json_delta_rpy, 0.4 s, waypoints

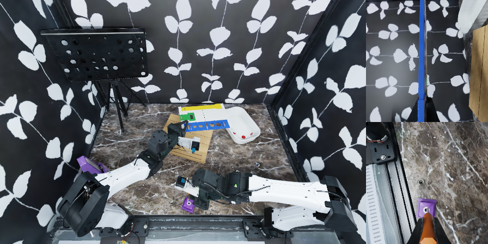R 91 30 145, 14 54 -83, 97 -26 -1, 14. L 360 50 268, 83 -56 -3, -2 2 -100, 4. Camera -120 63 871, 63 0 -78, 1 -100 1

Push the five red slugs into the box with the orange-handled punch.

{"right": {"position": {"x": -4.2, "y": -3.2, "z": -4.7}, "rotation": {"roll": -0.2, "pitch": 0.1, "yaw": -0.3}, "grip": 0.00}, "left": {"position": {"x": 0.0, "y": 0.0, "z": -1.3}, "rotation": {"roll": 0.2, "pitch": 0.1, "yaw": -0.1}, "grip": 0.00}}
